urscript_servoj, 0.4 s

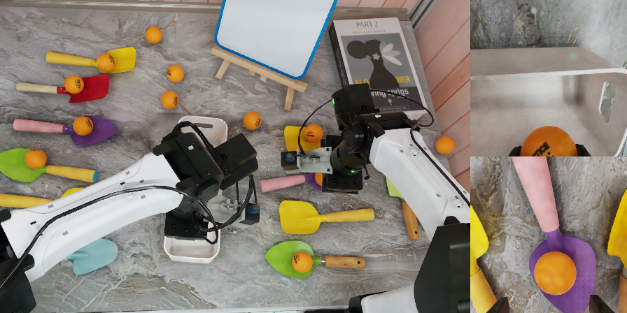R joints 6 90 60 -54 1 -80, 288 -273 67, 9 0 -100, 99 -6 9, 57. L joints -58 109 93 -77 0 38, 186 10 114, -2 3 -100, -100 10 2, 39. Camera -4 0 856, 38 -10 -92, -4 -100 9
servoj([0.1090, 1.5765, 1.0547, -0.9434, 0.0105, -1.3985]) # right
rq_move(99) # right
servoj([-1.0094, 1.8949, 1.6289, -1.3394, -0.0049, 0.6564]) # left
rq_move(149) # left

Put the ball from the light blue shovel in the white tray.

servoj([0.1041, 1.6748, 0.9935, -0.7913, 0.0106, -1.4043]) # right
rq_move(113) # right
servoj([-1.0112, 1.9603, 1.5021, -1.1291, -0.0108, 0.6543]) # left
rq_move(160) # left
